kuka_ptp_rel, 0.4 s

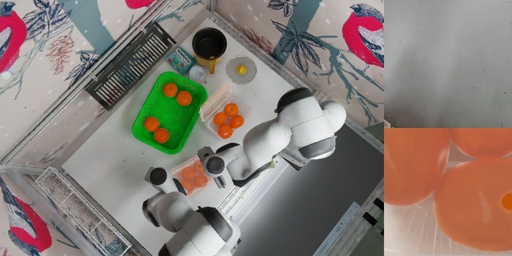R joints 58 13 4 -152 -7 163 42, 190 63 80, 1 -2 -100, 95 -33 2, 55. L joints -1 3 -7 -169 7 164 -74, 285 259 70, -14 4 -99, 96 25 -12, 0. Camera 211 190 1523, 12 -14 -98, -74 -67 1

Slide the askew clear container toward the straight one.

R: PTP_REL {A1 0.76, A2 -0.92, A3 0.18, A4 -1.14, A5 2.14, A6 -0.64, A7 2.91}
R: GRIP(56.5)
L: PTP_REL {A1 2.24, A2 0.65, A3 -4.59, A4 0.36, A5 -6.33, A6 1.32, A7 5.00}
